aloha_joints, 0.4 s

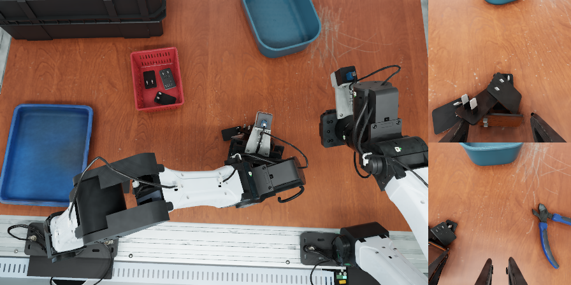R joints 12 60 41 -36 0 0, 273 -244 132, 56 12 -82, 21 -98 0, 18. L joints -73 122 73 -15 -43 -54, 242 -103 31, 74 -12 -66, -15 -99 0, 65. Camera 8 4 855, 26 -1 -96, 4 -100 2
[-1.273, 2.125, 1.280, -0.257, -0.749, -0.938, 0.69, 0.218, 1.042, 0.715, -0.625, 0.006, 0.001, 0.20]

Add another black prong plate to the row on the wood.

[-1.256, 2.151, 1.281, -0.218, -0.735, -0.912, 0.70, 0.218, 1.042, 0.715, -0.625, 0.006, 0.001, 0.20]
